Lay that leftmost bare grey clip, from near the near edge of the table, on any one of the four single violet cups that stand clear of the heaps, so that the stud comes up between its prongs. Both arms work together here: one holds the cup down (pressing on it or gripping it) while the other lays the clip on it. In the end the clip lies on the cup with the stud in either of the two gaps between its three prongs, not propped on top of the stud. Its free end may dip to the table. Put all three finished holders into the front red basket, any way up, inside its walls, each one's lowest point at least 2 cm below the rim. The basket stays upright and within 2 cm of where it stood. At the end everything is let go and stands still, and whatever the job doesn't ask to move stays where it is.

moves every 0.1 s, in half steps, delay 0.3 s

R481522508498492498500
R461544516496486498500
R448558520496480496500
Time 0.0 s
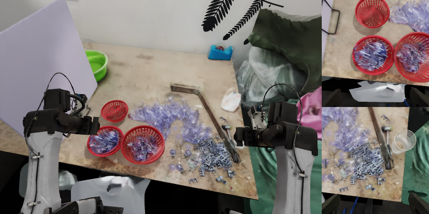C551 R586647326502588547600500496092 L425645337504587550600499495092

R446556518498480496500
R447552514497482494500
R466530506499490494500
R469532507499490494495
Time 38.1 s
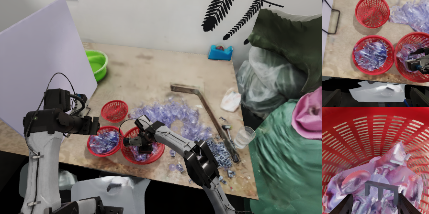C551 R474711343463593503487492599059 L425646337504587549600499495092

R581414509502508522500
R557450502500502516500
R554464500501500514500
R562466497504500516500
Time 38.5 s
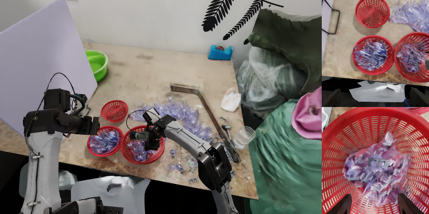C551 R485696344457590506495491600063 L425646337504587549600499495092

R578460496504500516500
R559452504508498515500
R557456504508498517500
R562466499506498517500
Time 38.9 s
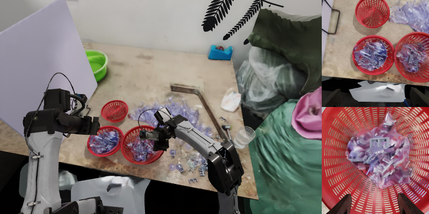C551 R496697343456590504499495600063 L425646337504587549600499495092

R576470494504498516500
R557466502508498515500
R554474498510496515506
R558486496508498517506
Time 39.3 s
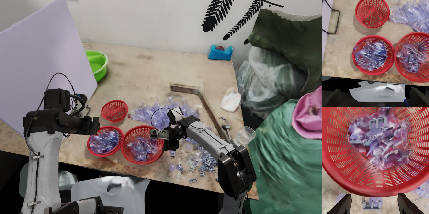C551 R507697343453588504502497600063 L425646337504587549600499495092

R572496492506498517500
R552488499508498515500
R528504499507496513500
R512518501510496515500
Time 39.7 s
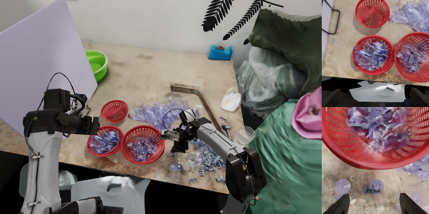C551 R518699342450586505505498600068 L425646337504587549600499495092

R512530497505498514500
R510516497503498510500
R498510502505498510500
R486512505505496508500
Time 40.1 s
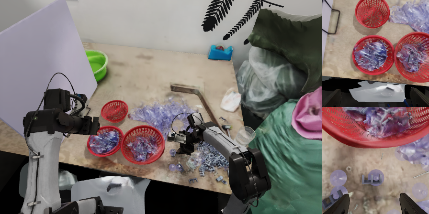C551 R522705342447585506506496600068 L425646337504587549600499495092

R482518500501498506500
R484520500499498506500
R483518496499498506500
R483516496
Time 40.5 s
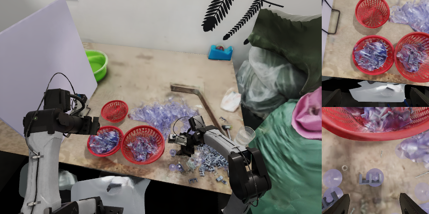C551 R522708343446584509506493600068 L425646337504587549600499495092

R484512498
R484512498
R486514497
R487510495
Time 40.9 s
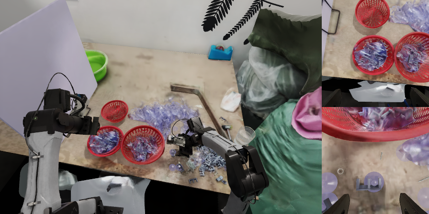C551 R520711344445583509506493600068 L425646337504587549600499495092

R491506495
R494500497
R496500498
R496498498
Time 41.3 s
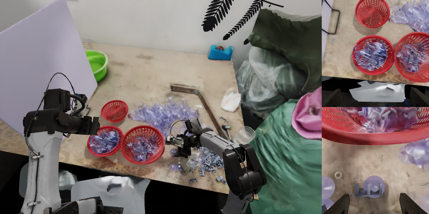C551 R519713343445583509506494600068 L425646337504587549600499495092

R496498496
R496498498
R496498498
R494498499
R496498498
R496498498
R496498498
R496498498
R496498498
R496498498
R496500498
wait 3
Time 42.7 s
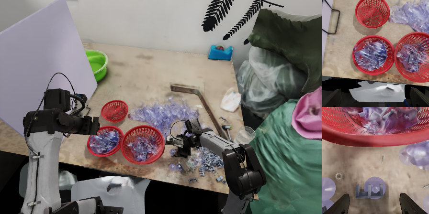C551 R519713343444582508506494600068 L425646337504587549600499495092

hold
R500510496496500498500
R500520496494500497500
R499524494492500497500
R498518496494500497500
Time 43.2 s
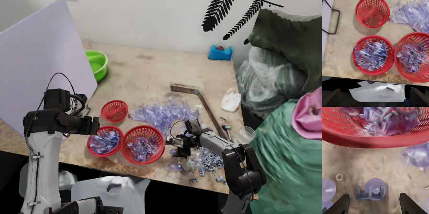C551 R519713343444582508506494600068 L425646337504587549600499495092

R498512496
R498510498496500498500
R498512496
R498516496494500497500
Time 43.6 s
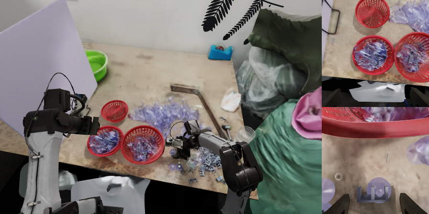C551 R519718342445583504506499600068 L425646337504587549600499495092

R498510498
R498504500
R498498502
R496496502
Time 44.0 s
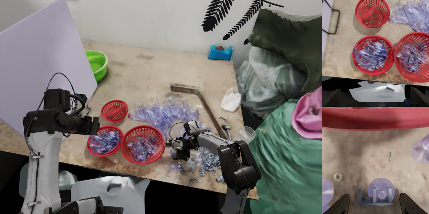C551 R519720341446584502506502600068 L425646337504587549600499495092

R496496502
R496496502
R498496502
R498496502
R498496502
R498496502
R496496502
R496496502
R496496502
R498496502
R498496502
R498496504
R498496504
R498496504
R498496504
R498496504
R498496504
R499496506
R499494506
R499494506
R499494506
R501496506
R501496508
R501496506
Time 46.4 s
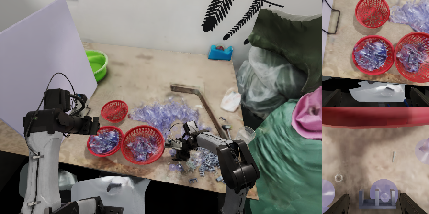C551 R518720341446584501505502600068 L425646337504587549600499495092

R501496506
R501496506502500500495
R501496506502500500495
R501496506502500500494
R501496506504500500494
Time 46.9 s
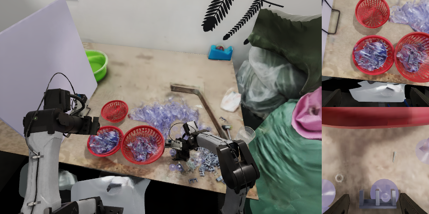C551 R518720341446584501505503600067 L425646337504587549600499495092

R501496508504500500494
R501496506502500500494
R501496506502500500494
R501496506504500500494
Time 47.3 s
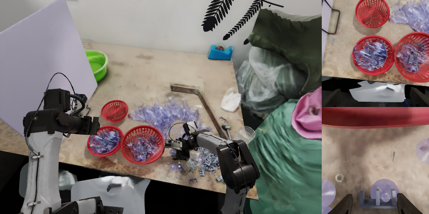C551 R518720341446584501505503600058 L425646337504587549600499495092

R501496506502500500494
R501498506502500500494
R501498506502500500494
R501498506502500500494
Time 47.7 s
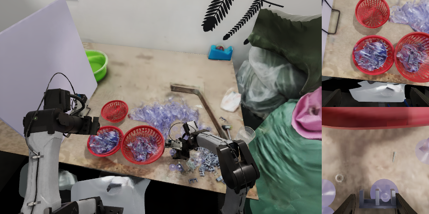C551 R518720341446584501505503600049 L425646337504587549600499495092

R501496506504500500494
R501496506504500500494
R500496504502500500494
R500496504502500500494
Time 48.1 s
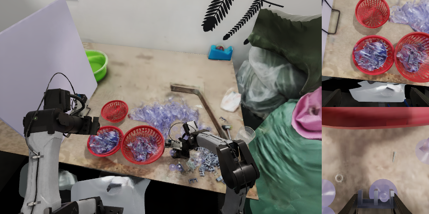C551 R518720341446584501505503600041 L425646337504587549600499495092

R501496506504500500494
R501496506504500500494
R501496506502500500495
R500496504502500500495
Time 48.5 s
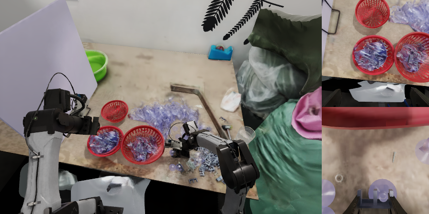C551 R518720341446584501505503600036 L425646337504587549600499495092

R501496506504500500507
R500498504
R500498504
R500498504
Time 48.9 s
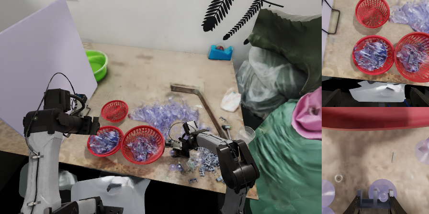C551 R518720341446584501505503600036 L425646337504587549600499495092

R500498504
R500498504
R500498504
R500498504
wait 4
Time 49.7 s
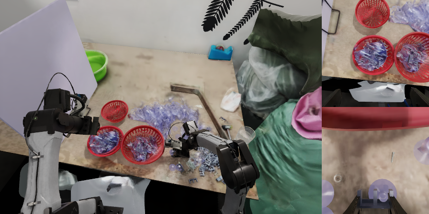C551 R518720341446584501506502600036 L425646337504587549600499495092

hold
R500484502504500502500
R499470506508500503500
R515446504508500503500
R530422503506500503500
R529388505512498497500
R518364518519496494500
R477360529530494483500
R445372532535492472500
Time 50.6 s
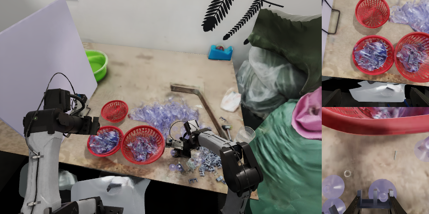C551 R521710339448585500505503600036 L425646337504587549600499495092

R425412528531494469500
R429446528525500469500
R441476532519506470500
R468502525509508475500
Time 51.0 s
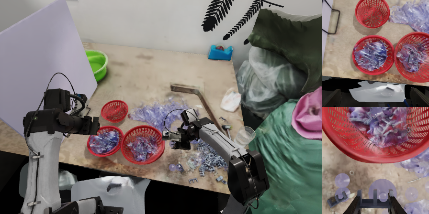C551 R512692342455589510497488599036 L425646337504587549600499495092

R465512526508508477500
R455508531512506477500
R433506535515504474500
R456508523510504479500
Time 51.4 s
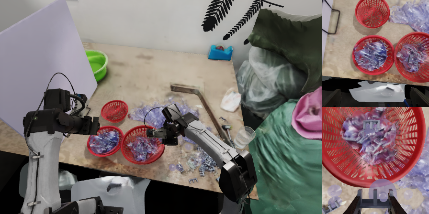C551 R502688345466592517494480598036 L425646337504587549600499495092

R461522526510506479500
R459532530512506479500
R447540534514504478500
R462566518508504481500
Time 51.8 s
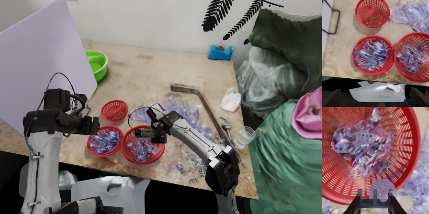C551 R491688348475594522490475596036 L425646337504587549600499495092

R480580516505504487500
R492586517503506492500
R507576507497506490500
R512586497495506488500
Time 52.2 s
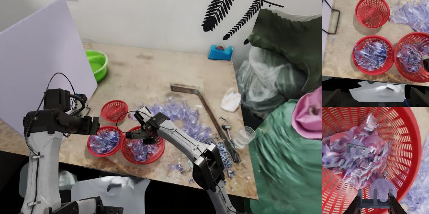C551 R481695352480594529487468594036 L425646337504587549600499495092

R508588497495504490500
R512572495495504490500
R513556493493502491500
R514536495495502492525
